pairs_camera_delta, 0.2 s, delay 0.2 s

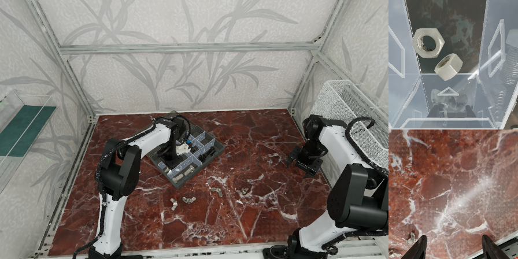R 393 161 785, -1 68 74, 75 49 -44, 59. L -102 165 900, 0 69 73, 68 53 -50, 27. Camera 816, 0 -67 -74

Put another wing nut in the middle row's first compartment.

R: position x=+0 y=+0 z=+0 rotation rx=+0.1 ry=+0.0 rz=+0.0 grip=+1 | L: position x=-12 y=-37 z=-55 rotation rx=-0.1 ry=+2.1 rz=+1.2 grip=-1
